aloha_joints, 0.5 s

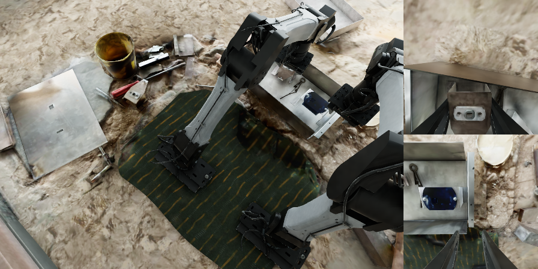R joints 11 101 88 -66 4 19, 361 -110 128, 19 -3 -98, -14 -99 0, 40. L joints -9 131 111 -57 -3 -12, 497 105 39, 24 2 -97, 6 -100 -1, 60. Camera -118 0 688, 29 25 -92, 65 -76 0
[-0.150, 2.285, 1.946, -0.994, -0.054, -0.210, 0.63, 0.192, 1.757, 1.528, -1.157, 0.067, 0.325, 0.42]

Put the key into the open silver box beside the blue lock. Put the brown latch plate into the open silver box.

[-0.150, 2.285, 1.946, -0.994, -0.054, -0.210, 0.79, 0.192, 1.757, 1.526, -1.157, 0.067, 0.325, 0.43]
